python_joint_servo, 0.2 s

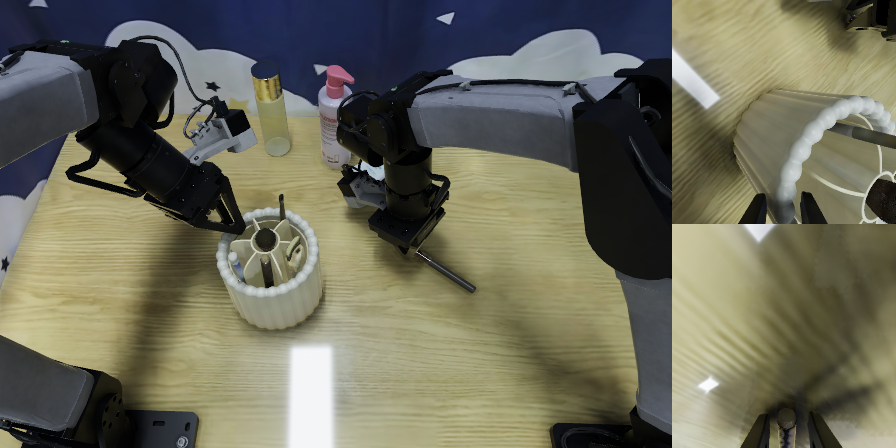R joints 43 125 94 -68 2 -10, 273 -58 14, -10 -14 -99, 80 -60 0, 27. L joints -9 87 63 -65 34 23, 240 182 117, -8 -54 -84, -51 -70 50, 24. Camera -73 36 616, 53 2 -85, 3 -100 -1
right.servo_j([0.757, 2.181, 1.640, -1.184, 0.043, -0.177])
right.gripper.move(0.027)
left.servo_j([-0.156, 1.522, 1.099, -1.136, 0.593, 0.406])
left.gripper.move(0.024)

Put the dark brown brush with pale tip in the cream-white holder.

right.servo_j([0.757, 2.190, 1.637, -1.181, 0.042, -0.169])
right.gripper.move(0.019)
left.servo_j([-0.155, 1.526, 1.101, -1.143, 0.582, 0.404])
left.gripper.move(0.020)
